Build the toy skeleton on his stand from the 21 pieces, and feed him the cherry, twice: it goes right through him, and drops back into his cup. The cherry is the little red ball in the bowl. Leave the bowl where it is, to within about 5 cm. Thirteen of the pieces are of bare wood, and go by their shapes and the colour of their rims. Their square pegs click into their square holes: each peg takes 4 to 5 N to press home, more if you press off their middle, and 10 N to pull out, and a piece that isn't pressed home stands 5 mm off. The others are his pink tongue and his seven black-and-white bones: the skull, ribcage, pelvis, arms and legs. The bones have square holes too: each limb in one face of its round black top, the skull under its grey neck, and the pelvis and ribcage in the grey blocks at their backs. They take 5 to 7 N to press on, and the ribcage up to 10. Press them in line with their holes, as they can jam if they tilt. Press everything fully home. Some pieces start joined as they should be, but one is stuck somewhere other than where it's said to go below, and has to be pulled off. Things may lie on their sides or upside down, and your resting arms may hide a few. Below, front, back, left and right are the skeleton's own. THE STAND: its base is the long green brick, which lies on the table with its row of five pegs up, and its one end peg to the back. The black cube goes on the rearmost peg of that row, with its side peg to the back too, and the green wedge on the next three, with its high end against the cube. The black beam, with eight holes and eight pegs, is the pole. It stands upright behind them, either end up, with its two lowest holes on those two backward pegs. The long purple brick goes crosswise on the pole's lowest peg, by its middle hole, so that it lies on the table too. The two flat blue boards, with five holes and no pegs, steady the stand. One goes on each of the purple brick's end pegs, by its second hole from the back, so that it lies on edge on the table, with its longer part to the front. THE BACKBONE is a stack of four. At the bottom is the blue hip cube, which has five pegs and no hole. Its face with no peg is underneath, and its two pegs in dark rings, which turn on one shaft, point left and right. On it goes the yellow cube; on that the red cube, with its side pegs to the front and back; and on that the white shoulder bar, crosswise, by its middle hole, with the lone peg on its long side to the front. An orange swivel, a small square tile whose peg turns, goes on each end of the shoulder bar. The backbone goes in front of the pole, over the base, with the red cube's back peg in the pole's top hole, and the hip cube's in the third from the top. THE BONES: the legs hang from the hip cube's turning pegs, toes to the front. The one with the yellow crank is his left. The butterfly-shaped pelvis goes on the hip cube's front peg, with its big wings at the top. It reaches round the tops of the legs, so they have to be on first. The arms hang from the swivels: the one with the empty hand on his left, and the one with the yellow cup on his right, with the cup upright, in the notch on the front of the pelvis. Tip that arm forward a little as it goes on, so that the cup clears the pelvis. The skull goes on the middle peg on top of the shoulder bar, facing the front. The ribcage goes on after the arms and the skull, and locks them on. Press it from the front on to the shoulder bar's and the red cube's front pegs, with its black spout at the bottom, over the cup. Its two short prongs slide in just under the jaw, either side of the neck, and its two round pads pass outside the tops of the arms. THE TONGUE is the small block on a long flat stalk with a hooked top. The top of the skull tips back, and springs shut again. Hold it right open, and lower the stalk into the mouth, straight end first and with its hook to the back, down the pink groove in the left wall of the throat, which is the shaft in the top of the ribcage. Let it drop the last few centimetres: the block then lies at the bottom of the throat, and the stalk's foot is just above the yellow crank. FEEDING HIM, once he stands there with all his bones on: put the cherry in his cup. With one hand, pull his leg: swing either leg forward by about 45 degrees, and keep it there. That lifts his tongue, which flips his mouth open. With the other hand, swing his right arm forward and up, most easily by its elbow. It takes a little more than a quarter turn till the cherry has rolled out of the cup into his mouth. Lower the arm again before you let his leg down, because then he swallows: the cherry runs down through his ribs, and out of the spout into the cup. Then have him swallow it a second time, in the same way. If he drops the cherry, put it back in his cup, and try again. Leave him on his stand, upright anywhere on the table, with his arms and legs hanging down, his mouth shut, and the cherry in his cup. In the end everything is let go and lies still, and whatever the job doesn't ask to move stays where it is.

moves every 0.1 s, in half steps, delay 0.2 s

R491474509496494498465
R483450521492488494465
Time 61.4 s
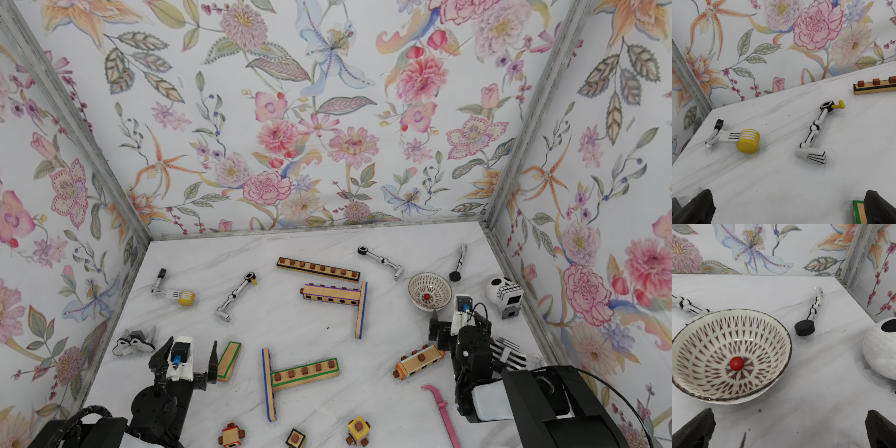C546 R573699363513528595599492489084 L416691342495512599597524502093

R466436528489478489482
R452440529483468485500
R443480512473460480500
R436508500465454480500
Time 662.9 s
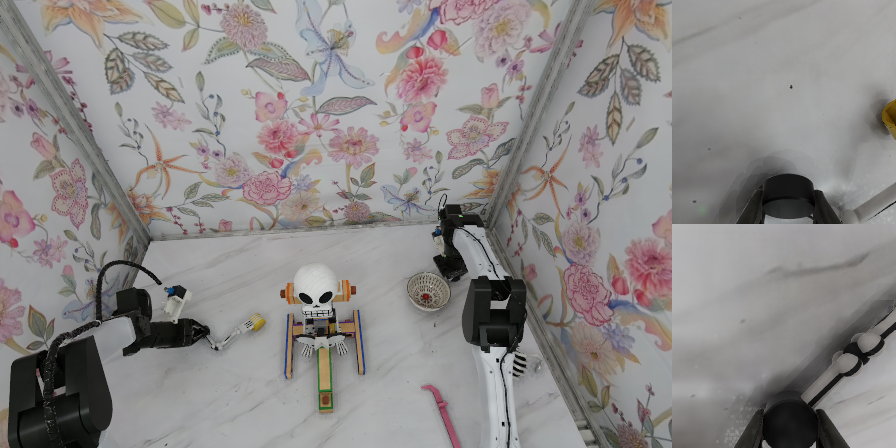C546 R585713400521597515594475525031 L411713358545578542589456486031

hold
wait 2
R500496502
hold
hold
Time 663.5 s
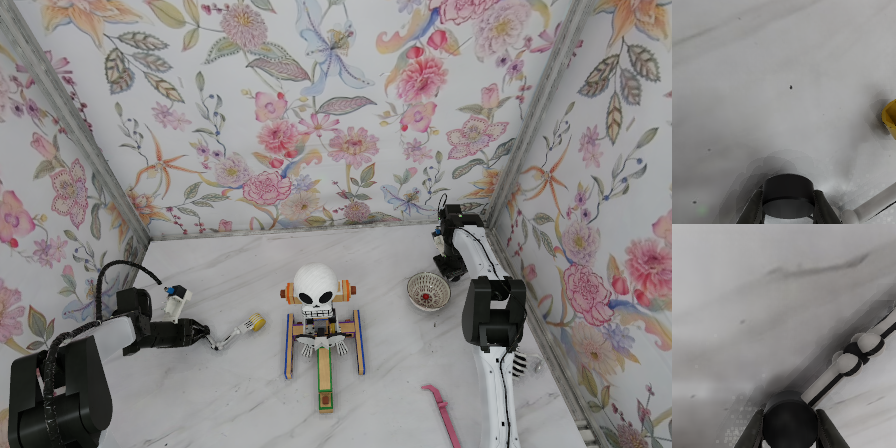C546 R585713400521596515594475525031 L411713358545578542589456485031

hold
hold
hold
hold
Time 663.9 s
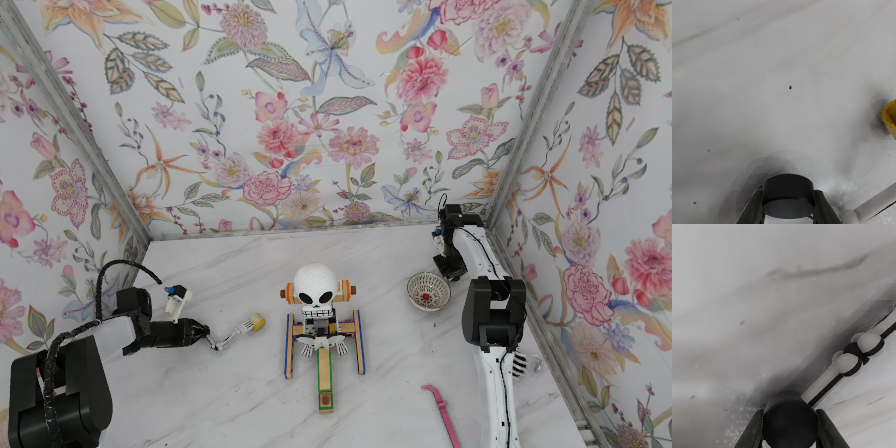C546 R585713400521596516594475525031 L411713358546579542589456485031

R500496498
R500496498
R500496498
R500466498508500499490 L500470500
R500436500516500499490 L500442500
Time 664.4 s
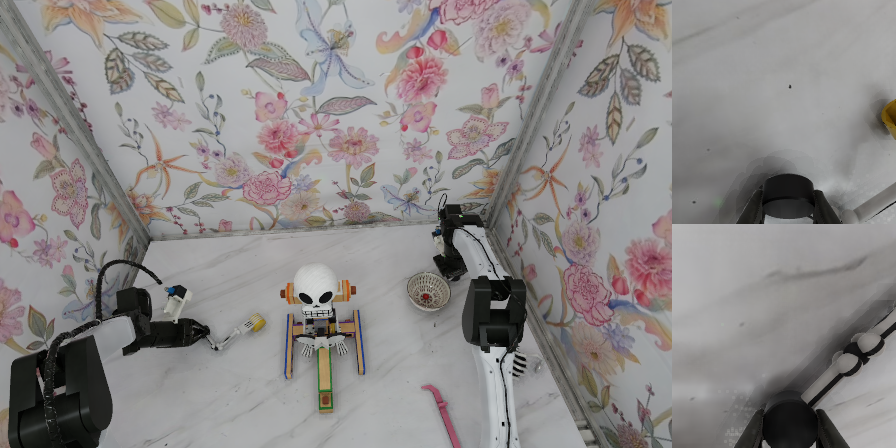C546 R585714400521596516594475524031 L411713357546579541589456485031

R484406497519510509490 L490400503504502500490
R470378506527518520490 L480364507508504500490
R459382507528524526490 L486356497514510501490
R454396503526524530490 L493368482514514499490
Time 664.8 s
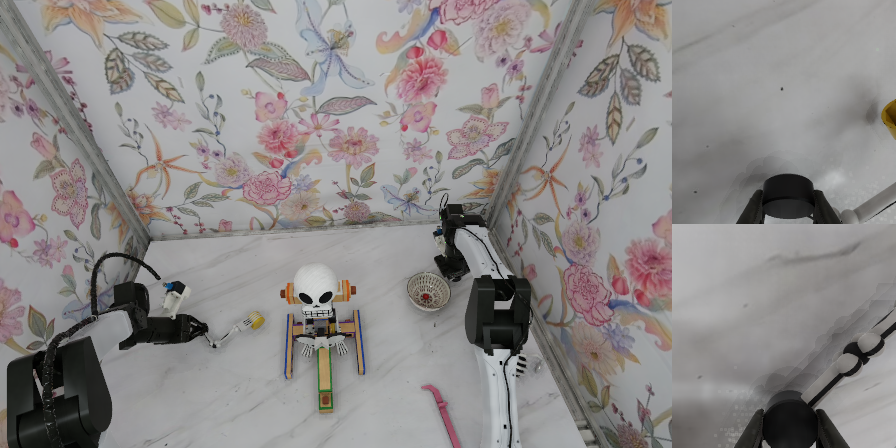C546 R584706398519596520596478519031 L409701360546579541589458483031

R454414501522524529490 L508388464512518495490
R466438500515516523490 L514424469508516493490
R462448496512518525490 L520420469514520495490
R456448491512518529490 L524412465520524495490
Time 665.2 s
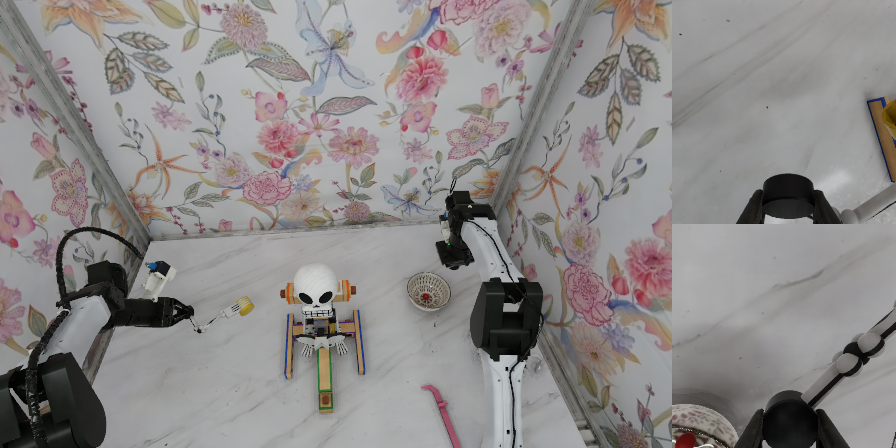C546 R580697399511595528599486507031 L407688358548577542588459475031

R452442491514520529490 L524400467526526496490
R444424495520522535490 L530388466534530496490
R436414498524526540490 L537386460538534494490
R426414495521528545490 L545392457540536495490
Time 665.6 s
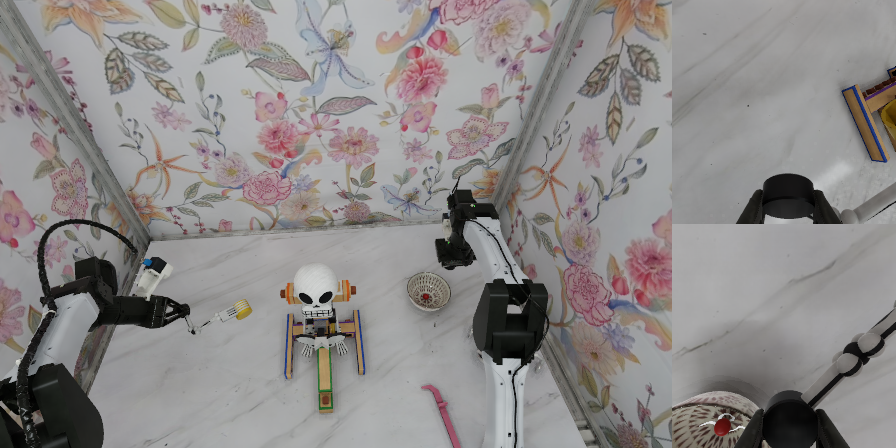C546 R575693396501596529600500495031 L410677354553573542583463460031

R420414495521528549490 L549396457544538495490
R418416493519528551490 L551404459546538495490
R419418489517528553490 L553408461548536495490
R421414489517526555490 L552414463548536495490
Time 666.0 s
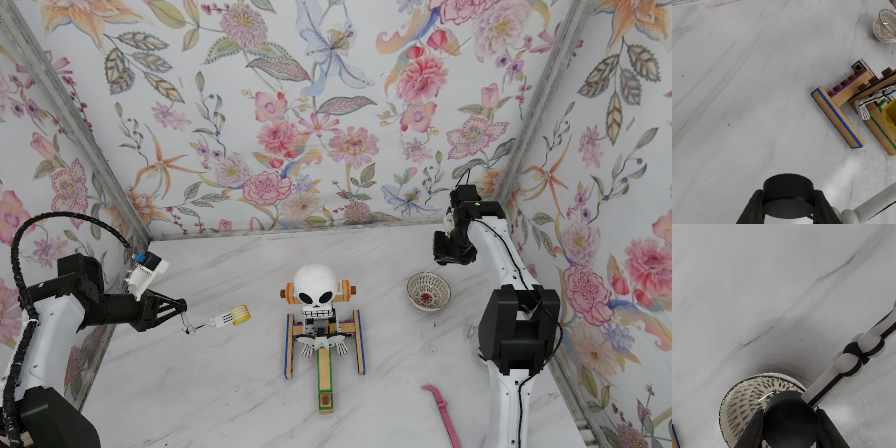C546 R566685393487593535596521480031 L415665349561565544574472439031

R419412487517526555490 L552418465550534495490
R419412483514524557490 L554426467550534495490
R417410481512522559490 L554432469550534495490
R417410479510520559490 L556442469548534495490
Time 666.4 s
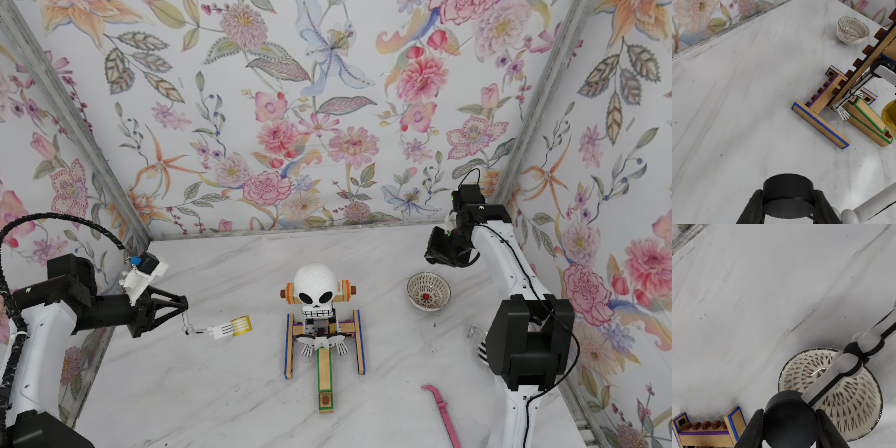C546 R557678389473588540586540468031 L420656346567557547565486425031

R419410477508518559490 L560450470547534493490
R420412471504516560490 L562456472547534493490
R420412465502514560490 L560456476549534493490
R420412459500510560490 L559458482553534493490
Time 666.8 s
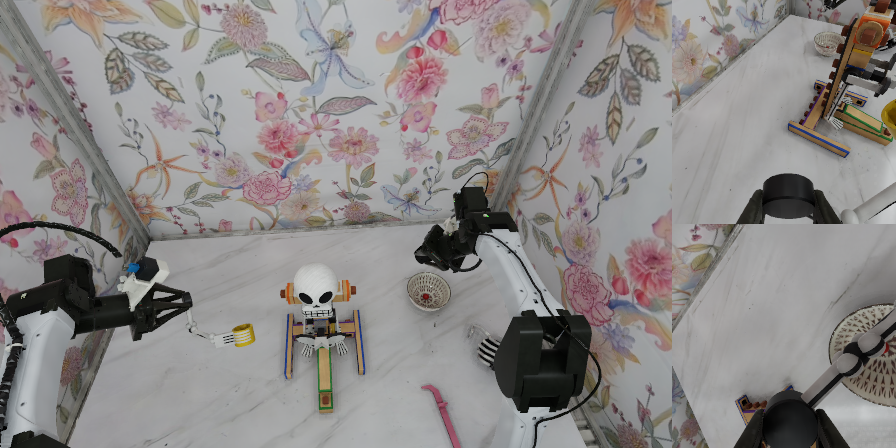C546 R548671383458580543568560457031 L426650343574548547552504415031

R421412455500508562490 L559462484553534493490
R421414451498506562490 L561468488553534493490
R423414447496504562490 L561468490553534493490
R425416443492500560490 L566474494553534491490
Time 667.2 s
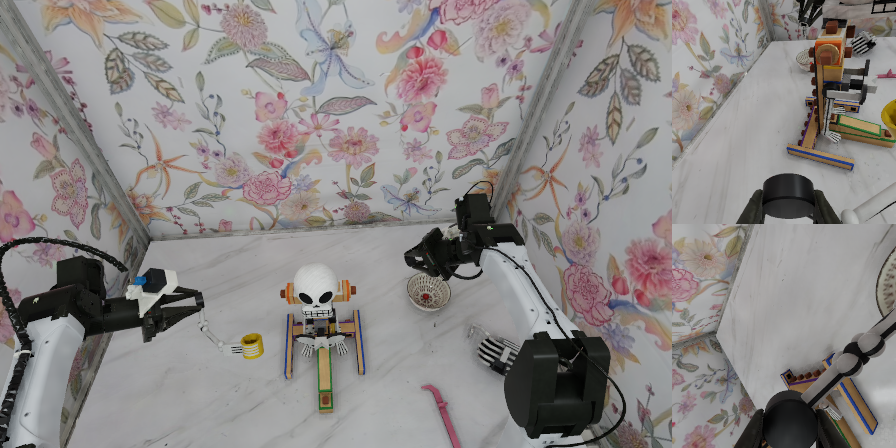C546 R538663375442569543546572448031 L434647341581538544537524410031

R426418439490498560490 L568478496551536491490
R430422434488494557490 L580486503549538491490
R432428428486492557490 L586490509547538491490
R447436449493492544490 L564494508535528490490
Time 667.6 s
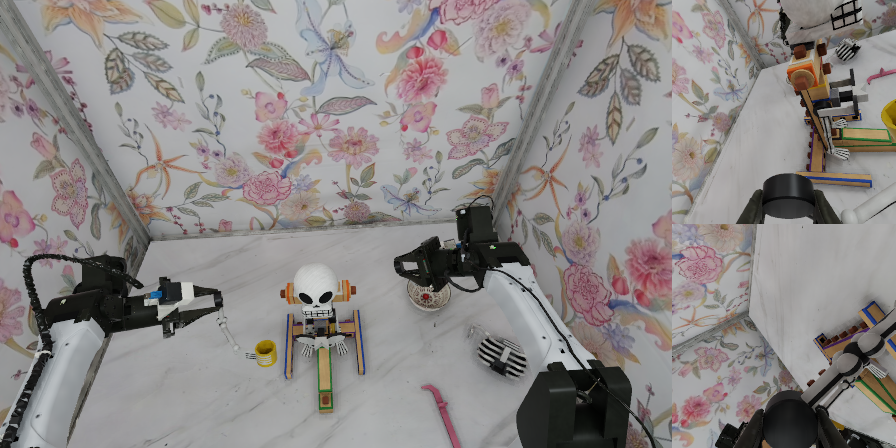C546 R530657364428557540525575438031 L445646342588529536521543412031

R449442449493490542490 L557500514525524490490
R451446451494488538490 L551502513519520489490
R451452445492486536490 L553506513515518489490
R455454451496486532490 L546504505509516491490
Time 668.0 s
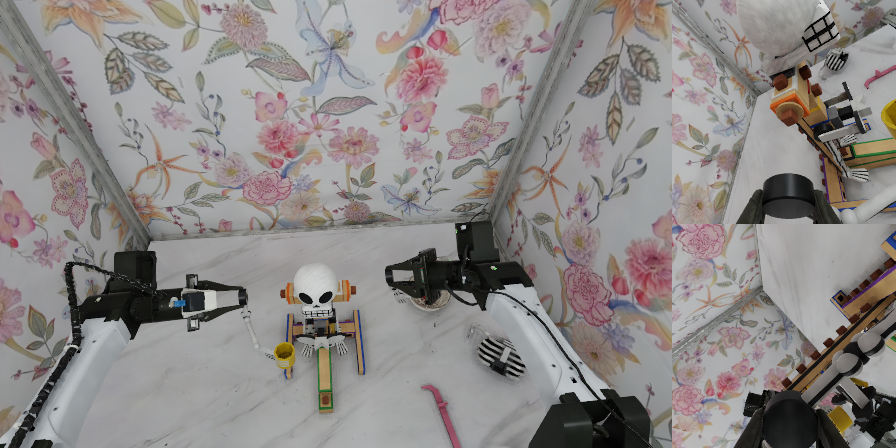C546 R523653355417545534510570430031 L457648345593523527509557418031

R460458459500486528490 L530498504507510490490
R464464466501488522490 L520494501504508492490
R468466472503488518490 L516494497500508492490
R473464480507490516490 L514496495499506492490
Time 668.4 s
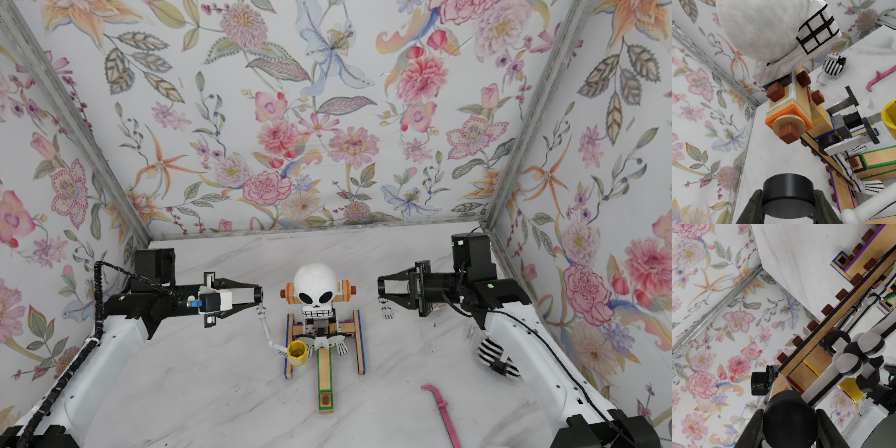C546 R519652349413539530504566425031 L461649346595521524507560420031

R475466486509490513490 L514496495499506492490
R475468488511490511490 L518496493498506494490
R471470490511490509490 L521496491498506494490
R471474490511492509490 L521498491496506494490
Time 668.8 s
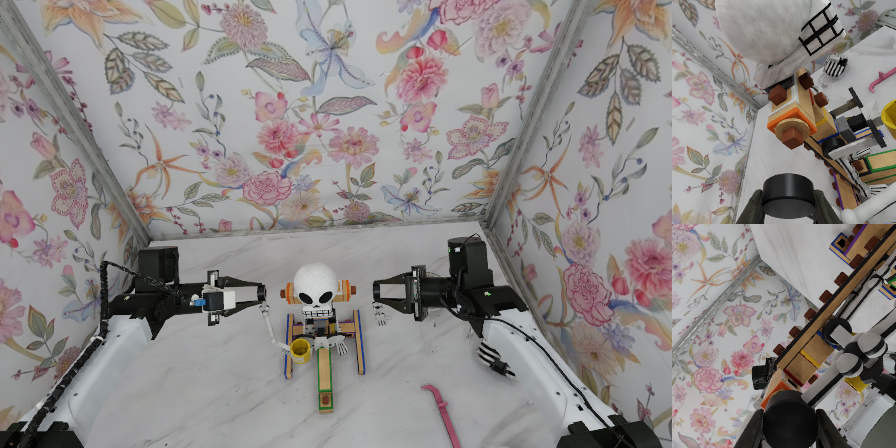C546 R516651348411537528503565424031 L463649347595520523506561421031

R475474490512492507490 L516500495496504494490
R482474495514494507490 L510500495496502496490
R488470497514496505490 L508502495
R490472497514496505490 L504502494
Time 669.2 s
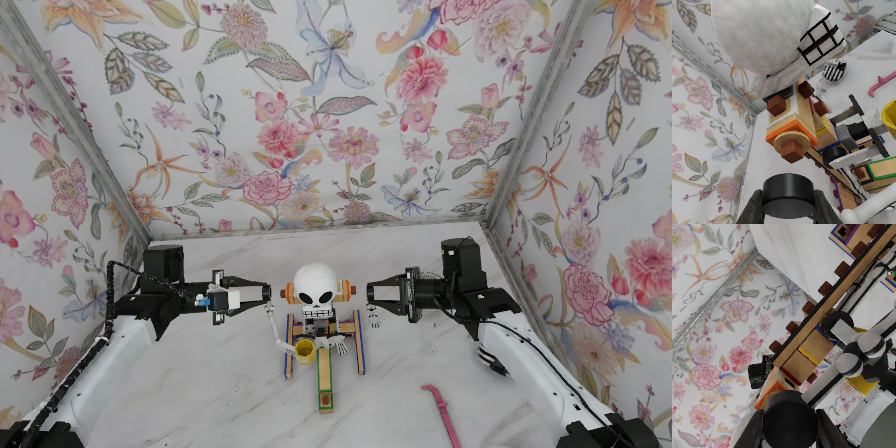C546 R514652347410535526503564423031 L465649347596519521505561421031

R490472497514496505490 L504502494
R490474497514496503490 L504502494
R492474496514496503490 L504502494
R492474496514496503490 L504502494
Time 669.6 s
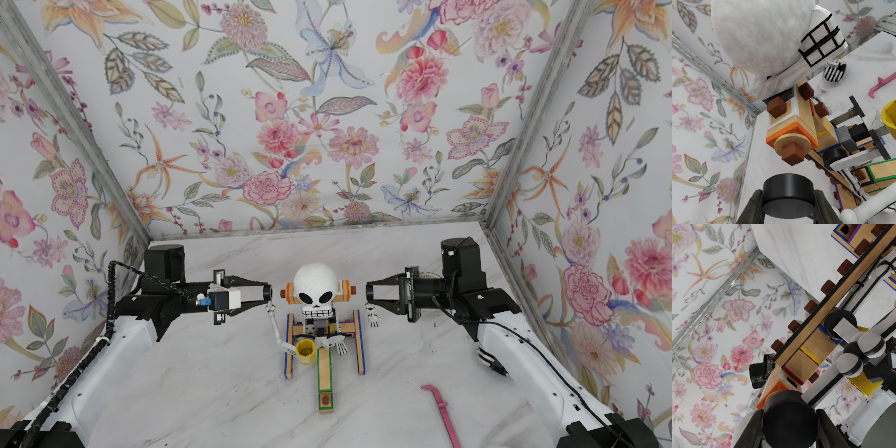C546 R514651347410535526502564423031 L465649347596519521505561421031

R492474496514496503490 L502502494
R492476498514496503490 L502502494
R492476498512496503490 L502500494
R492476498512496503490 L502500494
R492476498512496503490 L502500494
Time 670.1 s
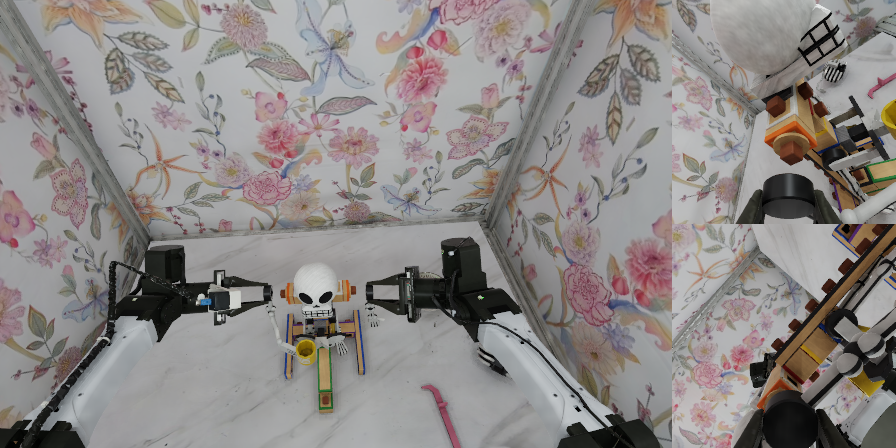C546 R514651347410535526502564423031 L465649347596519521505560420031

R492476498512496503490 L502498494
R492476498512496503490 L502494496
R492478498512496503490 L502494496
R494478500512496503490 L502496494
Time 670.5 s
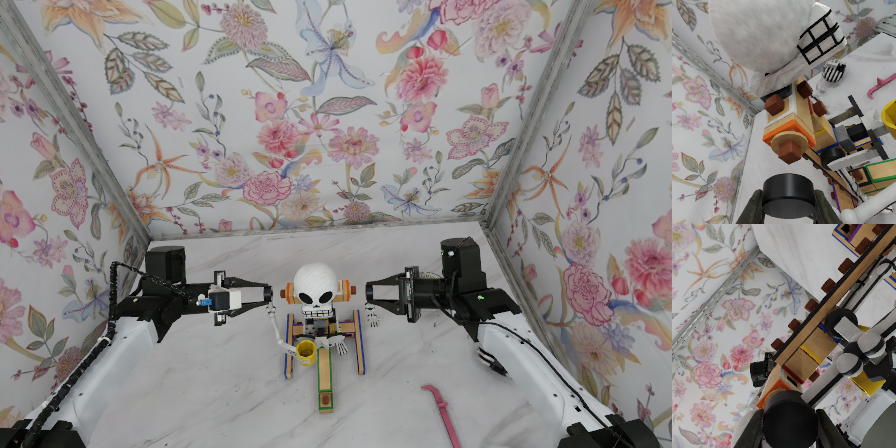C546 R513651346410534526503565424031 L465649347596519521506559420031

R496484500510496503490 L502496494
R498488500508498502490 L502496494
R498488500506498502490 L502496494
R498490500 L500494496
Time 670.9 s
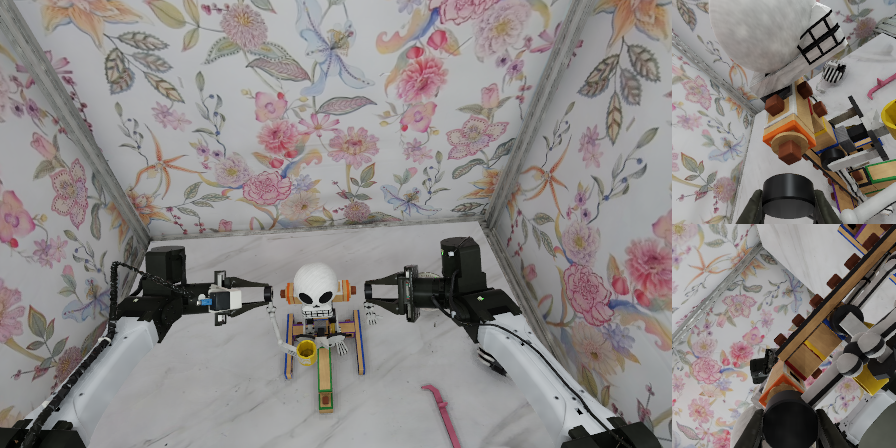C546 R513650346409533527503567426031 L466650347596519521506559420031

R498492498 L500496496
R498492498 L500496496
R498492498 L500494496
R498494498 L500496496
R498494498 L500494496
R498494498 L500496496
R498494498 L500494496
R498494498 L500494496
R498494498 L500494496
R498496498 L500494496
